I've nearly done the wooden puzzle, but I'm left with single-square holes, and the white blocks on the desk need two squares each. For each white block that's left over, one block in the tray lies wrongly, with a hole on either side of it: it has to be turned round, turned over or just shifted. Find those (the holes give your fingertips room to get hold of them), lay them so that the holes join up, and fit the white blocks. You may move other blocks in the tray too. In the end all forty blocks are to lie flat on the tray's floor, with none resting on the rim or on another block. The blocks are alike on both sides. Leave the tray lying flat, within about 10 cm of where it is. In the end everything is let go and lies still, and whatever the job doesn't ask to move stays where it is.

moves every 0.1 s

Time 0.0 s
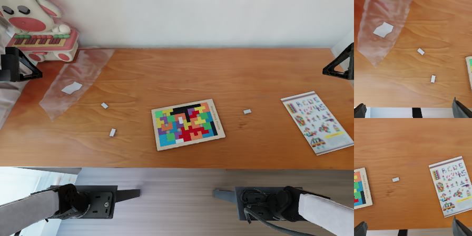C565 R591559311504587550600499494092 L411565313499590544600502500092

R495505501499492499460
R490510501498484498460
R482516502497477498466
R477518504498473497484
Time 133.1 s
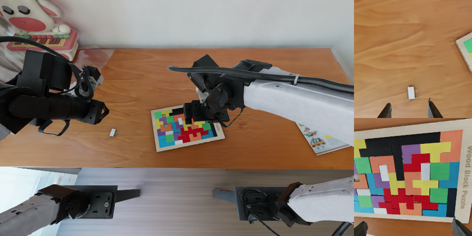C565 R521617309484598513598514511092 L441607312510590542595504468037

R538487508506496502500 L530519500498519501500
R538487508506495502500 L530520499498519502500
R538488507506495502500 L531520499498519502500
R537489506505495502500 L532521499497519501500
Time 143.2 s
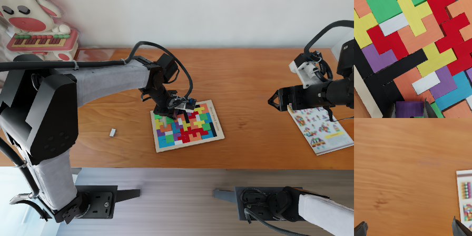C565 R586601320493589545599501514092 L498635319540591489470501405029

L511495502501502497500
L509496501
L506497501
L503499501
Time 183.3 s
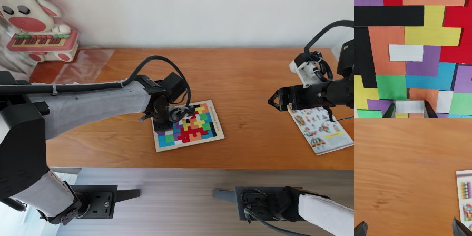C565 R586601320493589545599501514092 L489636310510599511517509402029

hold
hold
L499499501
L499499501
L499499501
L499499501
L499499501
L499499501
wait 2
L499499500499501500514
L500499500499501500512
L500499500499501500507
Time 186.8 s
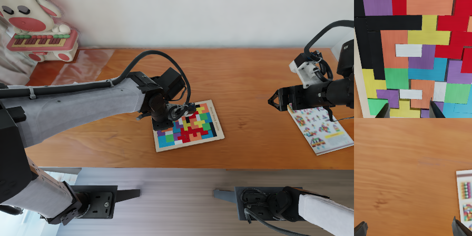C565 R586601320493589545599501514092 L490631310513598513517511402040

hold
hold
hold
L498479498499501494540
L496458495497501488540
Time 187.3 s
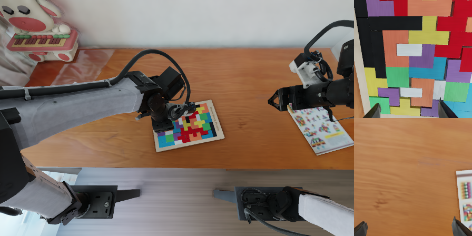C565 R586601320493589545599501514092 L489628309515598514518511402070

L495439493497502484532
L497432492497503483513
L501432492497505481506
L505430495498506479500
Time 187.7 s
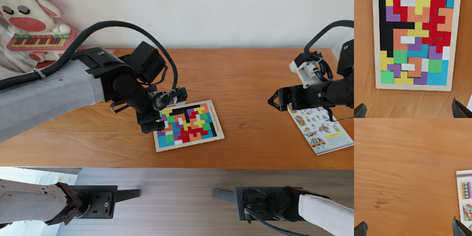C565 R586601320493589545599501514092 L485608306529595511521505402091

L507451498499506483500
L509471499500506489500
L508489498499505494500
L506494500498504497500
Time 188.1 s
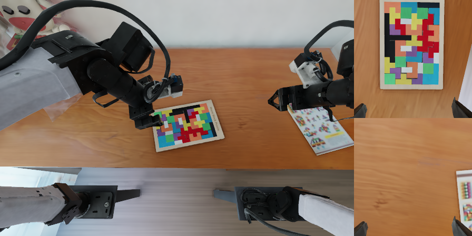C565 R586601320493589545599501514092 L486600306539592511519504402091

L505494501499503497500
L505494502499503497500
L504496503
L503499502
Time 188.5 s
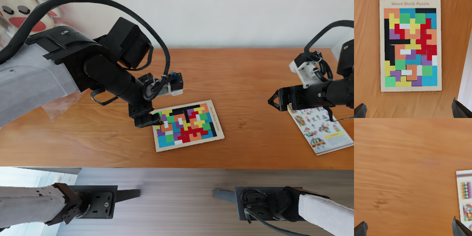C565 R586601320493589545599501514092 L487597306542590510517503401091

L501502501
L501503500
L500503500
L500502501
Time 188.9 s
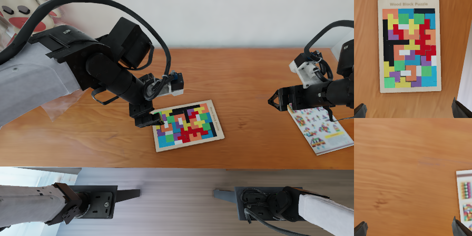C565 R586601320493589545599501514092 L487598306542590509516502401091

hold
hold
hold
hold
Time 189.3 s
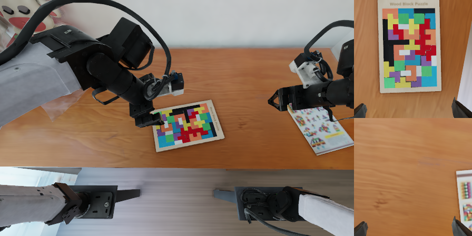C565 R586601320493589545599501514092 L487598306542590509516502401091

hold
hold
hold
hold
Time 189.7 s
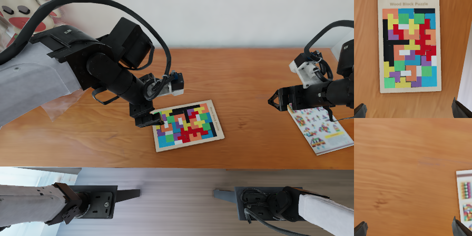C565 R586601320493589545599501514092 L487598306542590509516502401091

hold
hold
hold
hold
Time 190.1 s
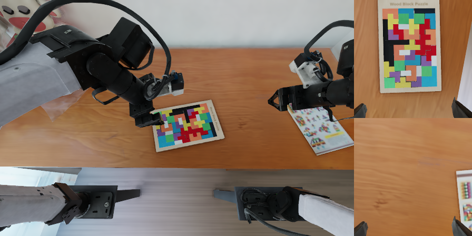C565 R586601320493589545599501514092 L487598306542590509516502401091

done
